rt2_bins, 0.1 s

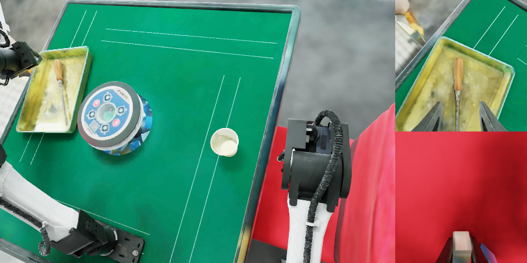R 305 -199 19, -5 -4 -100, -67 -74 7, 20. L 400 596 416, 45 34 -83, 61 -79 1, 45. Camera 173 -168 956, 22 34 -91, 29 -92 -27

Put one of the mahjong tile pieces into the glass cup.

0 128 129 149 128 129 128 213 128 128 128 128 128 128 133
